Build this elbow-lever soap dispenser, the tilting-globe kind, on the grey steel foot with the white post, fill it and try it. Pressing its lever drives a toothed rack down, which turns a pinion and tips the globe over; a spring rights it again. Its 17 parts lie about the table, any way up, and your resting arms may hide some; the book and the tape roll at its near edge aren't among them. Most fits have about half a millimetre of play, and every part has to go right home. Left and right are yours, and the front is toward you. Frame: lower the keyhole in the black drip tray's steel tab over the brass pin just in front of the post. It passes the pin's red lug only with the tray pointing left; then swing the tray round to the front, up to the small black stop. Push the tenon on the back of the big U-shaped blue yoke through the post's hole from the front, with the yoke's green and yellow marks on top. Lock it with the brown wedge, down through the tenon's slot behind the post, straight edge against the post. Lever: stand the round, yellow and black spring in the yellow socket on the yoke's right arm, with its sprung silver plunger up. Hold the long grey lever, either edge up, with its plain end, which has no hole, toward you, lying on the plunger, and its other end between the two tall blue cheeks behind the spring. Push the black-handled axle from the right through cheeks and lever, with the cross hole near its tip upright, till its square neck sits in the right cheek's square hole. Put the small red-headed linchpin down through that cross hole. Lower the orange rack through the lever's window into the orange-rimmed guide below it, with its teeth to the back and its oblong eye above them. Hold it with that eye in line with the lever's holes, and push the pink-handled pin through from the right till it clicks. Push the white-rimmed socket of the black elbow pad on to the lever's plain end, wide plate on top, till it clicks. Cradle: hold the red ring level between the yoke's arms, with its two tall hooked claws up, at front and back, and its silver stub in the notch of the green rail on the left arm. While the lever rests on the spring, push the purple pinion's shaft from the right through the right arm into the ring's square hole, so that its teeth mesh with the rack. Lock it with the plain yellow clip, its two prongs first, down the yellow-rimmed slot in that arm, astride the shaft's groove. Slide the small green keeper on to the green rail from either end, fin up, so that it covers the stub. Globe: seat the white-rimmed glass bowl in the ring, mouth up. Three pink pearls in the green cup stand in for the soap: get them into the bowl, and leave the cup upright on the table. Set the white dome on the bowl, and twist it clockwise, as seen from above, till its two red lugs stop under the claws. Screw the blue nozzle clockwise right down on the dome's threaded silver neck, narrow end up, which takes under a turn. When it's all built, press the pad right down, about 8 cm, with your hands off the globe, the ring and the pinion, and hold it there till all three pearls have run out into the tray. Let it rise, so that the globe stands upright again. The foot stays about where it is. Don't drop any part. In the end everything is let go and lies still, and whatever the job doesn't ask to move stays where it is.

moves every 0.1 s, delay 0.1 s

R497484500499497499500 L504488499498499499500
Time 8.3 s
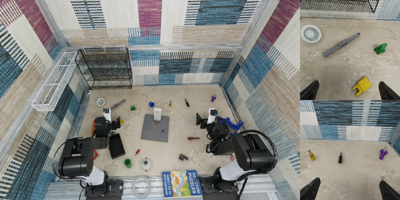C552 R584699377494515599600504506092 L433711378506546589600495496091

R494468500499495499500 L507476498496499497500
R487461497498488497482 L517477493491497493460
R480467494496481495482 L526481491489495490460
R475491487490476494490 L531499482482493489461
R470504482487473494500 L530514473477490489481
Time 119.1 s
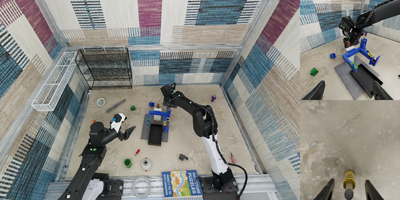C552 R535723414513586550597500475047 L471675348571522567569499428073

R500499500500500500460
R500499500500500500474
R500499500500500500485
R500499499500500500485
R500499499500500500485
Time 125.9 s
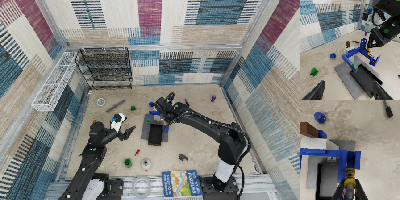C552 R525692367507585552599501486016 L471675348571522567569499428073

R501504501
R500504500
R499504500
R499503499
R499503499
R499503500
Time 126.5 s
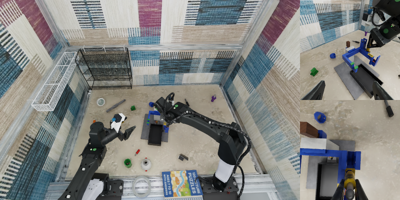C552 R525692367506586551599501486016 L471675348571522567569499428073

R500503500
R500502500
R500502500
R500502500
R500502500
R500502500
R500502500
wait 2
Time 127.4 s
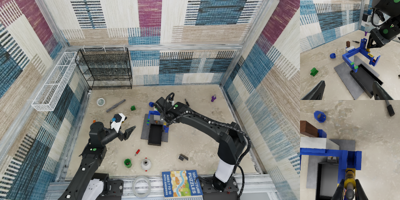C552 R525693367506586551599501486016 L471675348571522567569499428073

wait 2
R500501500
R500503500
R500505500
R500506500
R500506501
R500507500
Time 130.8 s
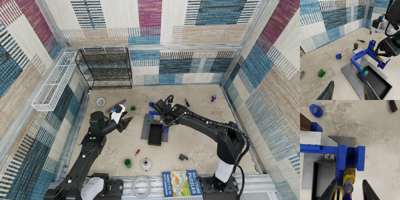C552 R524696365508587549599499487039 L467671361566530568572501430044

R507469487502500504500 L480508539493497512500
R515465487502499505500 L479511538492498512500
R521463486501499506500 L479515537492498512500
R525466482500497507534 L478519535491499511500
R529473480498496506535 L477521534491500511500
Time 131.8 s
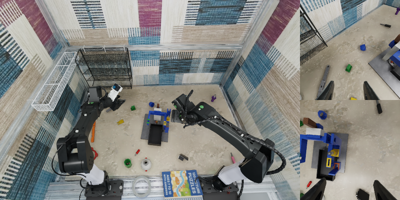C552 R542678355492588547599514492073 L451679394554556564573508432044

R503493496505484515500 L474535522489502508500
R498494501507483515500 L474536521489502508500
R496494504509483515500 L474538518489502508500
R495492506512483515500 L474540516488503507500
R495490506513483515500 L474541514488503507500
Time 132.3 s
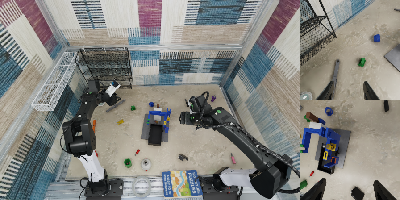C552 R547679354473584547596528505073 L442689405549566557571508430044

R494487507516483514500 L474544512488504506500
R494486507517483513500 L474546508488504505500
R494486507518483512500 L476546506488504505500
R496485507520483511500 L477549504488504504500
R497484507523483511500 L479550503488504504500
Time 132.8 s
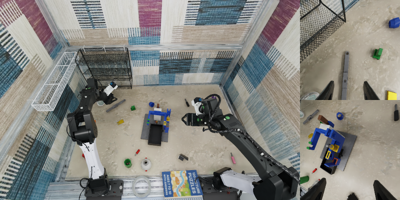C552 R551680356457574552590537522073 L432703413546574549568506427044

R495483505521485509500 L484542499489503503500
R496481504524484509500 L494539497490503501500
R498479504527483508500 L503535498492502500500
R502482501529482507500 L504526498494501500500
R502480500531482506500 L504520496495501500500
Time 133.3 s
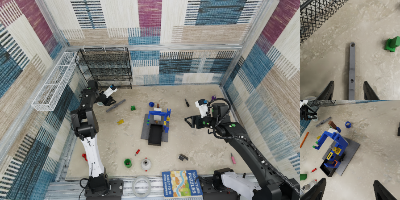C552 R554680356446560559584538538073 L428713415545578544566503425044

R500478497533481504500 L502513496496501500500
R500477494534481503500 L503511496497501500500
R500478492533482501500 L503511496497501499500
R498479491531484500500 L503511496497501499500
R496481490528485499500 L503511495496501499500
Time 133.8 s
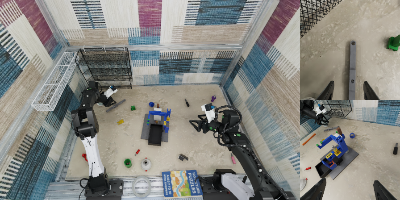C552 R559678355436540565576526559073 L428715416545578543566503425044

R496483490524487499500 L503510496497501499500
R497485490522488498500 L503507496
R498487490521489498500 L502502497
R498489489520490498500 L501500497
R497490491516492499500 L501500497
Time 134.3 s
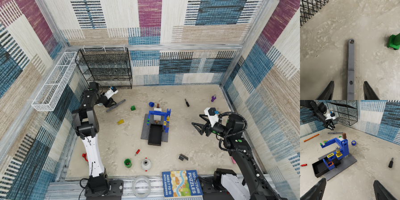C552 R561676353430527566571511570073 L428717415545579541566502425044

R495490493512493499500 L501500498
R494490495509494500500
R495493496507495500500
R496494496505496500500
R496495496504496500500
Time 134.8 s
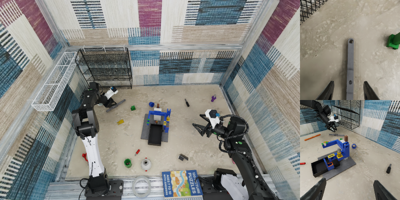C552 R560675352428523565568504573073 L429718415545579541566501425044

R497496496503497500500
R498497497503498501500
R499499499
hold
L500498500
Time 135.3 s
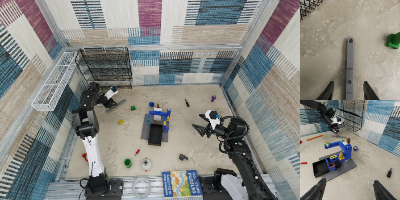C552 R559674351426520564565500576073 L429718414545580540566501425044

L500498500
L500498500
L500498500
L500498500
L500498500
L500498500
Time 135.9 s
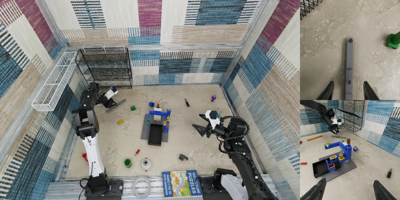C552 R559674351425519564565501576073 L429718414546579540566500425044

L500498501
L499497501
L499497501
L500497501
L500497501
L500497501
L499497501
L500498501
L500498501
L503505504
L507512507
L510519510
L511524512
L509528510499499501500
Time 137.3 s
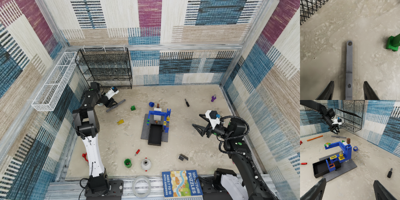C552 R559674351425519564565501576073 L431718416546579541565502424044

L504527506497498501500
L500523504497498501500
L499522505498498501500
L500524507498498502500
L502526507498498502500
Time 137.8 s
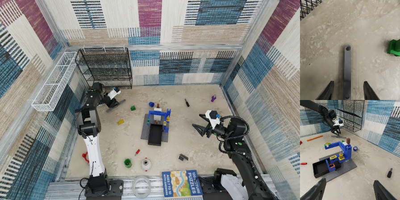C552 R559674351426519564565501576073 L433721417547578541565501424044

L502524506498498502500
L501522507
L500522507499498502500
L499525507498498502500
L500526507498498502500
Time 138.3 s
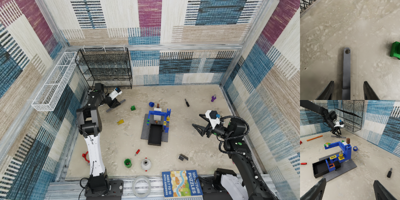C552 R559674351426519564565501576073 L435723418547578541565501424044

L499523506498498502500
L498517506499498503500
L497514506499498503500
L497513506499498503500
L497513506499498503500
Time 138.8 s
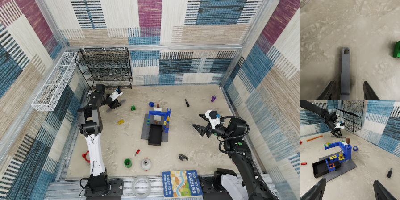C552 R559674351426519564565501576073 L436726418547578540565500424044

L497514505499498503500
L497514503
L497510502
L498504502
L499499502
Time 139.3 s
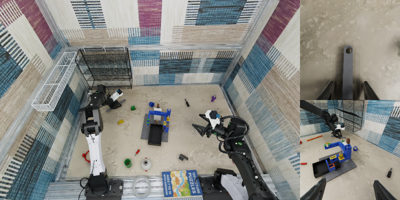C552 R559674351426519564565501576073 L435730419545580540566500425044

L500498502
hold
hold
hold
L501499499500500499460
L501500499500500499460
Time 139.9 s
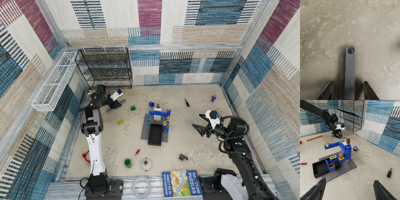C552 R559674351426519564565501576073 L435730420544580540566501425023

L500500499500500499477
L501500499500501499488
L501500499500501499487
L500500499500501499487
hold
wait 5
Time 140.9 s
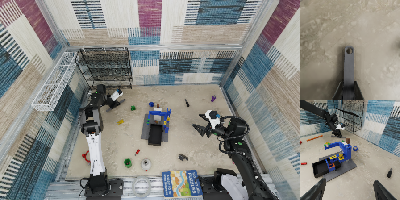C552 R559674351426519564565501576073 L435729420545580541566501425014

hold
hold
hold
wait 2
R504505513497504499473 L500494500
R508511527495508498473 L500489500
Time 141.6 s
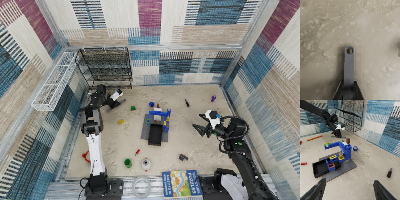C552 R560674351426520564566501575067 L435730420546580540565501424014

R511513536495511497485 L500485501
R512514541495513497500 L501482500
R511511542498514496500 L501481499
R512506544500514496500 L501479498500499500490
R510500535502511497500 L501479499
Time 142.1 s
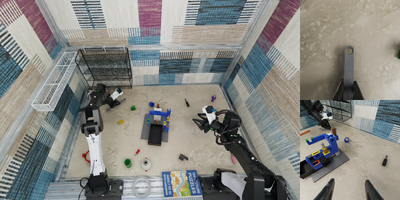C552 R563685363436532569575509566047 L435727419546580539565499424014

R510503535502511497500 L502475499
R509505536502512497500 L504471498502497500490
R509511541501513497500 L505466496503497499490
R508506532502511497500 L505465497503497500490
R509506532503512497500 L507462493503497499490
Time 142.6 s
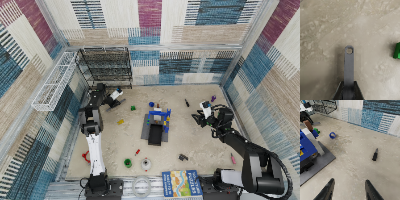C552 R567694375447540575584509554047 L436726418546580538566497425014

R509506534503512497500 L509463491502496499490
R510513540502513497500 L511464487501496498490
R508509532502511497500 L509468490502496499490
R508509530503511497500 L511467487502495498490
R507509531504512497500 L512466484502494497490
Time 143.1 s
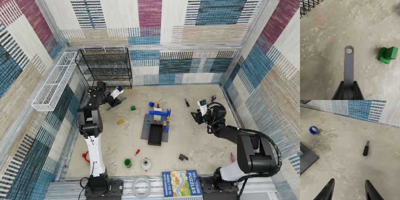C552 R571704384460548578590507542047 L439719415547580538568495427014

R507516536504513496500 L514463481502494497490
R506512529504511497500 L511464489504495498490
R506509528505510498500 L516462488503493496490
R505507529506510498500 L522462483502490494490
R504512532505511498500 L527462476500488492490
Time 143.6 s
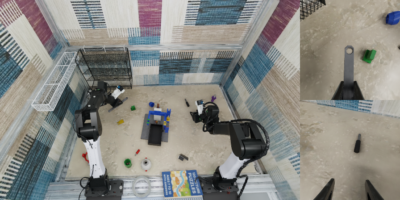C552 R573715392472553580595504531047 L444712408548579539571491431014

R502507524505508498500 L522465484502491494490
R500502523506506499500 L522463489502489492490
R498497525507504500500 L524465489501487490490
R496497528507503501500 L526469484499486489490
R495496520506502501500 L531465483498485487490
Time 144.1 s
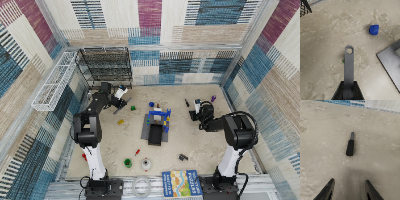C552 R574722399479554582597501524047 L455704400550576540577481440014

R496493512505501501500 L534462485499485486490
R496489509505501501500 L527465489499486487490
R496489508506501501500 L527466488498485486490
R496489508506501501500 L528466487497484484490
R496490508505500501500 L523471488498487487490
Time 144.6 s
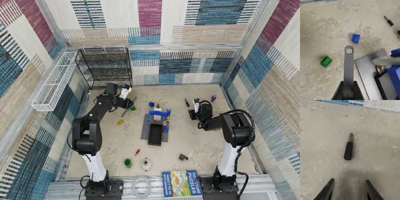C552 R574723401481553582597500523047 L468696394555572542581465453014

R497492506504500501500 L526468486497487485490
R498495504 L527466487496486483490
R499498502 L521471488497488486490
L525469486497488485490
L527467485496487483490
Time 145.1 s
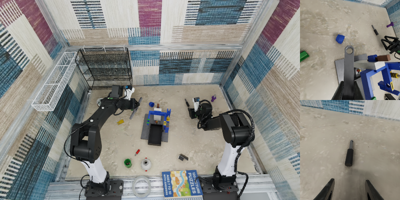C552 R573721403480550585597500523047 L479690388561567543579448469014

L520472488497489486490
L522469486496489484490
L523467485495488482490
L527466478492487480490
L531463474491488478490
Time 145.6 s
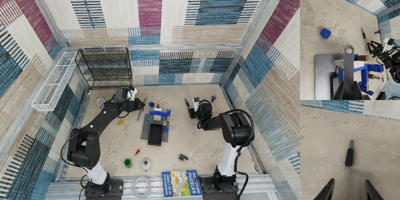C552 R573721403480550585597500523047 L490684380567561542571431487014

L529461474491488477490
L525464476490488478490
L516470485493490483490
L514472487494491484490
L511475487495492486490
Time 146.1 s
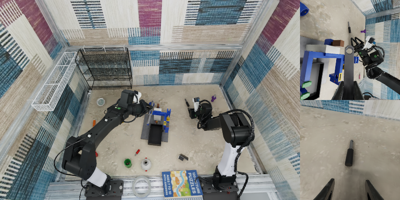C552 R573721403480550585597500523047 L500676371575553540557418504014

L511476485495493486490
L509476487497494488490
L507476490499494489490
L505479491500495490490
L504480492501496491490
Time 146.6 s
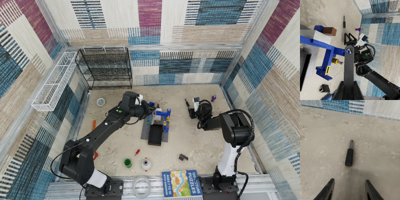C552 R573721403480550585597500523047 L505672366579548539546413517014

L503481493501496492490
L503480493502496492490
L504480492502496492490
L502482493502497493490
L500483497504497494490
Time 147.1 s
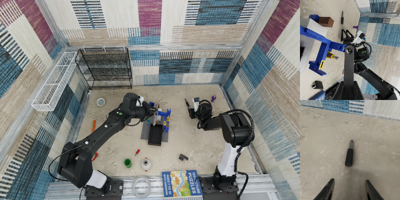C552 R573721403480550585597500523047 L507671364580546538541411522014

L498484499505497496490
L498485499505497496490
L498485499506498496490
L498485499506498497490
L498486500505498497490
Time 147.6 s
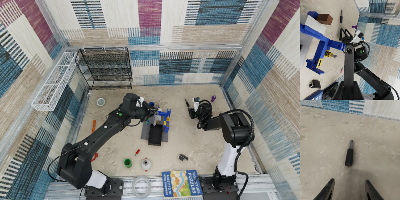C552 R573721403480550585597500523047 L507669363581544539538410523014

L499490501504498498490
L499497502
L499502502
L499503502
L500502501
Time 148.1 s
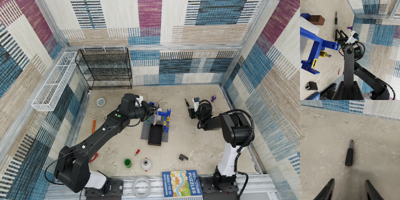C552 R573721403480550584597500523047 L507666363581541541536409520014

L500502501
hold
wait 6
R497503508497503500500
R494506516495505499500
R491508521493507499500
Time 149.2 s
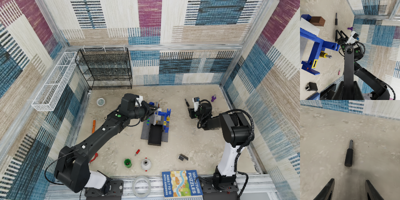C552 R573721405481550584598500522047 L507666363581541542536409520014

R491511518492507499500
R495513510492507500500
R499512503493506500500
R501509498495505500500
R500509501497503500500
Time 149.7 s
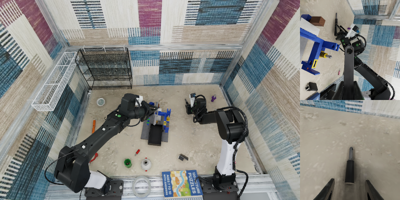C552 R570723411487556582599500516047 L507666363581541542536409520014

R498508505
R497508508
R497505505
R497503505
R497503506
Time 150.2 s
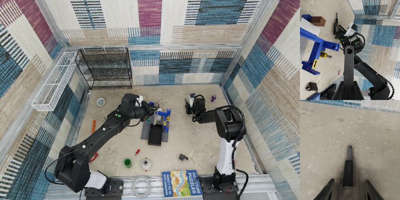C552 R570726413488557581599500515047 L507667363581541542536409520014

R496505507
R496506506
R497504504
R497501503
R497499502
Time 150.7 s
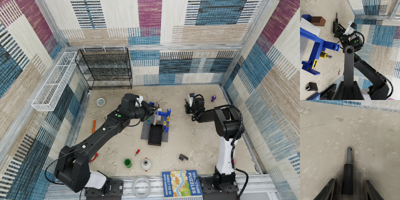C552 R570728415488557581599500515047 L507667363581541542536409520014

R497500501
R497500500
R497500500
hold
hold
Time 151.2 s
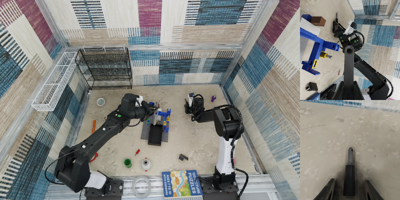C552 R569728415488557581599500515047 L507667363581541542536409520014

hold
hold
R501499501501500500460
R500499501500500500460
R500500500500500500474
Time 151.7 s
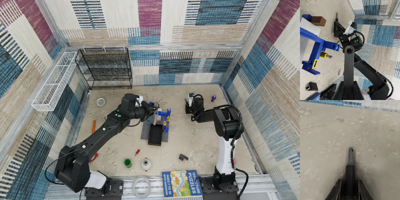C552 R569728415488557581599500514016 L507667363581541542536409520014

R501500500500500500485
R501500500500500500485
R500500500500500500485
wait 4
R500494500 L515496501
R500488501 L529493502
R500484501 L537489504
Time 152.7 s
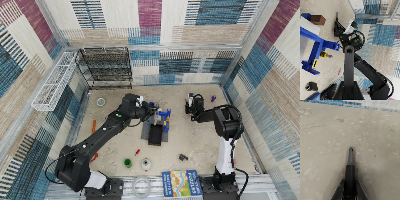C552 R569728415488558581599500514016 L511667362582542540537409520014

R499477498501497499490 L536497506
R497469495501493497490 L532508508500496499490
R496466494502492497490 L526514509500495499490
R493462490504486495490 L516518510501495498490
R491462486505481493490 L506517510503495497490
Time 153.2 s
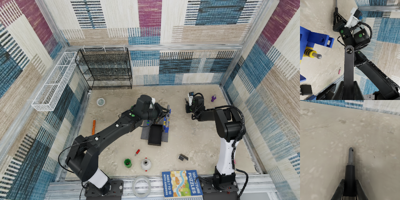C552 R568722415486558580598498519016 L525673362582545536540411522014

R489466480505476491490 L499519508504495497490
R488470476505474490490 L497526504502496498490
R488473474505473490490 L498519504502497498490
R487475472506473490490 L499508505502497498490
R485476470507472490490 L500498506503497497490
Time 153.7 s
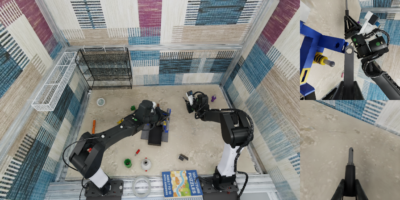C552 R565714410472557578590487541016 L525681362581544538539410521014

R485476469508472491490 L499496505502497497490
R485476469509472491490 L499498504501497498490
R486476469510472492490 L498500503501497499490
R485477467511472492490 L498501502
R485478466512473493490 L498501501
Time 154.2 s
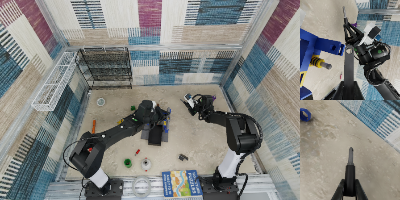C552 R561707401456554572572473564016 L525680363581542541537409520014

R485479464513473493490
R485478464513473494490
R486478464514473494490
R486478463514473495490
R486480460515474495490
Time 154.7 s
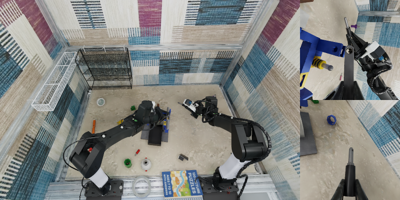C552 R556699391440547564546455576016 L524681364581542542537409520014

R486481459515474496490
R489486467511480498490
R490486470510482498490
R492489471509483499490
R492490470509484499490
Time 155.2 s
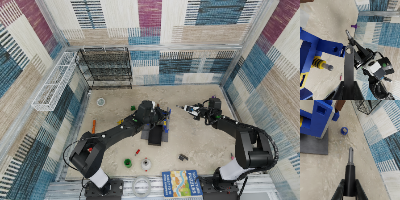C552 R553694383430542558528442577016 L524681364581542542537409520014

R494491474507487500490
R494492476506488500490
R494493477505489501490
R495494477504490501490
R495494477504490501490
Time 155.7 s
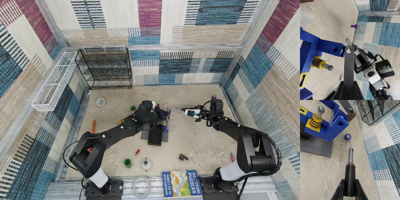C552 R552692379424538553518434573016 L524681364581542542537409520014

R495493478504491501490
R495494477504491501490
R496496479502492502490
R497497482501493502490
R498498485499495502490
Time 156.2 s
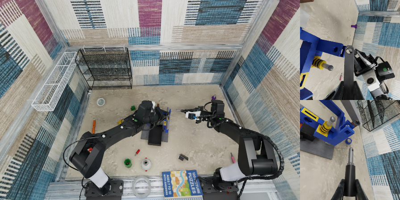C552 R551690376421536550513430570016 L524681364581542542537409520014

R498499486499496502490
R498499486498496502490
R498499487499496502490
R498499489499497502490
R499500492
